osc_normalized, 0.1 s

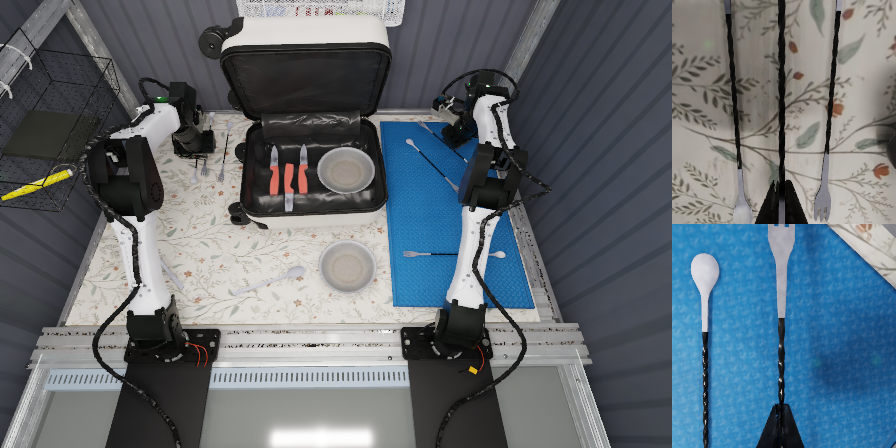R 564 -397 55, 34 10 -94, 56 -82 12, 3. L 520 316 50, 31 2 -95, 7 -100 0, 6. Camera -179 -47 827, 52 -1 -86, -1 -100 1

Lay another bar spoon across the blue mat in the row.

[0.000, 0.001, 0.004, 0.000, 0.000, 0.000, 1.00, 0.000, 0.000, 0.000, 0.000, 0.000, 0.000, 1.00]
